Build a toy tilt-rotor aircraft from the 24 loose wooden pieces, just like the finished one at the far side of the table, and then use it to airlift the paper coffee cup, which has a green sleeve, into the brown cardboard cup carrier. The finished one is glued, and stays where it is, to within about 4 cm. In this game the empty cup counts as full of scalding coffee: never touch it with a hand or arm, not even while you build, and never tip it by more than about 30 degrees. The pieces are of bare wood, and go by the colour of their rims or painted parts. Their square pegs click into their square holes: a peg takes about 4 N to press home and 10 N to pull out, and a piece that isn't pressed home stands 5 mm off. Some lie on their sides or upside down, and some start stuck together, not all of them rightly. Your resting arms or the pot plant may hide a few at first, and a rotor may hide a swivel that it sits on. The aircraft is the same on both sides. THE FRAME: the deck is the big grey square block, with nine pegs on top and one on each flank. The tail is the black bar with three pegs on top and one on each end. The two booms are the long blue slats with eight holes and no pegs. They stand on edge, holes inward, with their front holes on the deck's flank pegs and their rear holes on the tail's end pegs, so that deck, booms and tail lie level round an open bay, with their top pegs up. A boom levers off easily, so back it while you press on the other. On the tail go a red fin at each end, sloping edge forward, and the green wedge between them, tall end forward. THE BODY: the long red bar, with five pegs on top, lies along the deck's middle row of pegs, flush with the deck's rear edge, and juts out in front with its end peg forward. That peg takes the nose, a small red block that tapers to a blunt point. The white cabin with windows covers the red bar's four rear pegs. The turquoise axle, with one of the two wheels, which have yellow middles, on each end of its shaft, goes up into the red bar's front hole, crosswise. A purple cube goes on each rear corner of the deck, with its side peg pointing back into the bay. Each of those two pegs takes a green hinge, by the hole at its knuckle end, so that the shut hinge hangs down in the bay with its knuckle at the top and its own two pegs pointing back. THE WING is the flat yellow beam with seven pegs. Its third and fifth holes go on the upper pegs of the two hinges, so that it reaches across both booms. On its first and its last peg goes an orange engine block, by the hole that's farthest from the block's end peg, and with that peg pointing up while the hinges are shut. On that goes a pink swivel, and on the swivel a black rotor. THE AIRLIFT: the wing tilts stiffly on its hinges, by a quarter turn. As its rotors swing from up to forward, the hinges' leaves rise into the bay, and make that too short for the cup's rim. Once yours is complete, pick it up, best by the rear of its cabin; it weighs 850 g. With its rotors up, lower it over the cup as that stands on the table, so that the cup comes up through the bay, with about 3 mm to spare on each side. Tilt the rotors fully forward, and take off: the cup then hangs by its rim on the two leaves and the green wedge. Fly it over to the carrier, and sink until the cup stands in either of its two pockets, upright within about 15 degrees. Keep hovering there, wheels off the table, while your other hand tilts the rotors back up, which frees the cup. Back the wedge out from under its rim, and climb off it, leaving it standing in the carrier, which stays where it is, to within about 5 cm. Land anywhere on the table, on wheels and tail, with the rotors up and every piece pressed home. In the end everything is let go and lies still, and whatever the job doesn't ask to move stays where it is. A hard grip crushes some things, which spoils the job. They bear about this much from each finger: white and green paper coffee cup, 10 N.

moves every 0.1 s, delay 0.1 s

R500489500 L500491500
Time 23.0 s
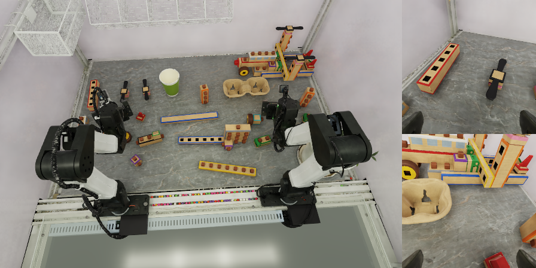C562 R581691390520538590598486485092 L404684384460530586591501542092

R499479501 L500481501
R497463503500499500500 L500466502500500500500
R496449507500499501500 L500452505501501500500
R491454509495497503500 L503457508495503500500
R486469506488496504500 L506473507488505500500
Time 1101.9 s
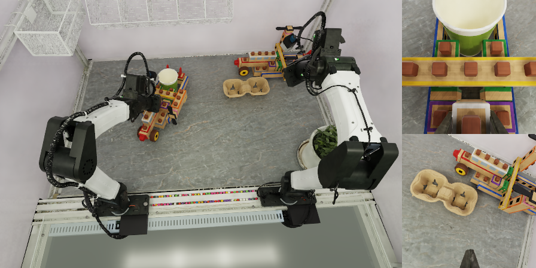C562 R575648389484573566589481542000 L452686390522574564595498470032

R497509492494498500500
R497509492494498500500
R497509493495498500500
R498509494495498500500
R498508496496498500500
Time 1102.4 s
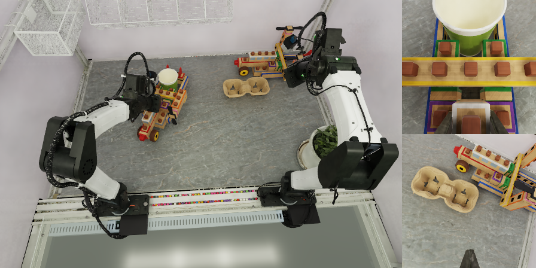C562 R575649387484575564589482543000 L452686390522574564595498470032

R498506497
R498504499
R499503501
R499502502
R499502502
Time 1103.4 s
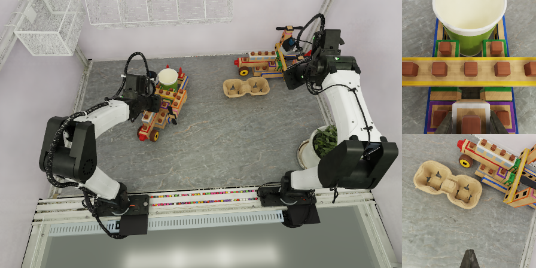C562 R574650387483577562588483544000 L452686390522574564595498470032

hold
L500496500
L499493499
L499489499501500500490
L499484500
L500480501503499499490
L500476503504499499490
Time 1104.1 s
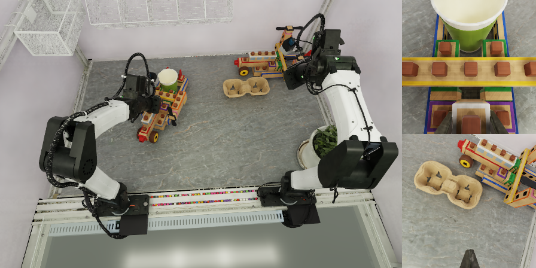C562 R574650387483577562588483544000 L451688388521576562595498470032

L501471504505500499490
L501467505505500499490
L502464506506500498490
L502462506506500498490
L501461505507500498490
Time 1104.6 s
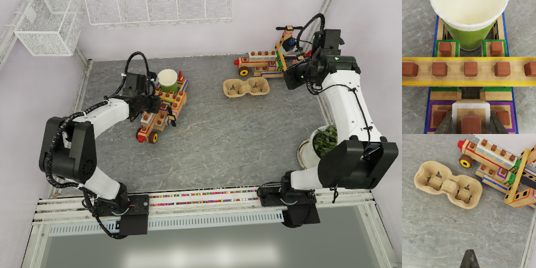C562 R574650387483577562588483544000 L451685388521577561595498470032

L501462505506500498490
L501462504506500498490
L501461504506500499490
L500460504506499499490
L499459504506499499490
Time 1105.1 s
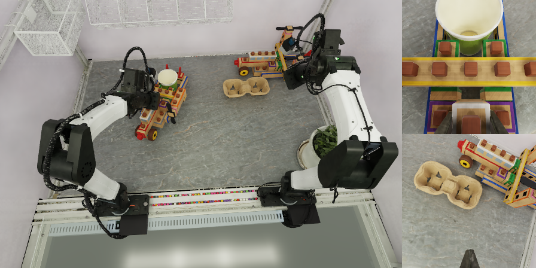C562 R574650387483577562588483544000 L451681388521576561595498470032

L499463504506499498490
L499468503506499498490
L500472503506500498490
L499473503505499498490
L500473504506499498490
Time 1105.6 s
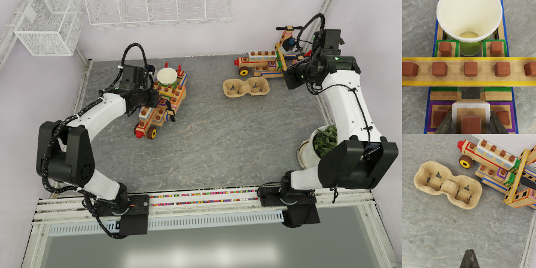C562 R574650387483577562588483544000 L451679388521577560595498470032

L500472505506499498490
L500473506507499498490
L500479505506500498490
L500489504503500499490
L499500502
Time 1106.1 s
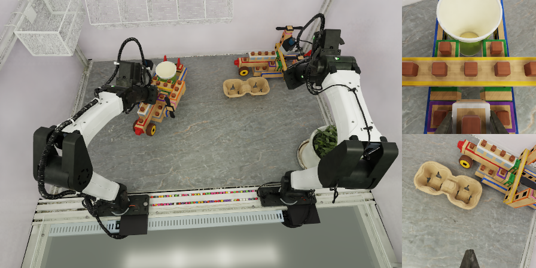C562 R574650387483577562588483544000 L451670389522573565595498470032

L499505502
L499506501
L500505501
L500505501
L500505501
L504502500
L507498499500501500490
L513495499
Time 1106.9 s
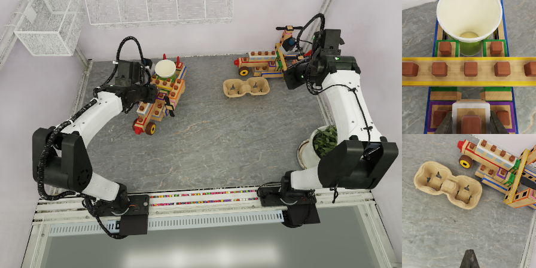C562 R574650387483577562588483544000 L451671389521573565596498470032

L519493498
L527491498500503500490
L533492497500503500490
L537493496499503500490
L538495495498503500490
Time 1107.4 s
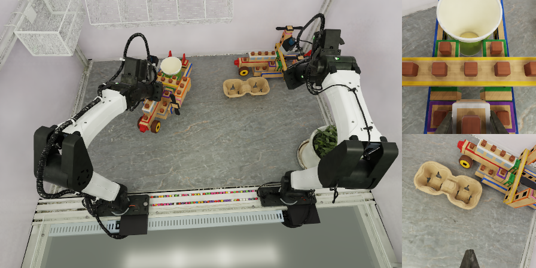C562 R574650387483577562588483544000 L462666390524571566594499466032

L532497495
L525499496
L520500497499499502490
L519500497
L520500498499500502490
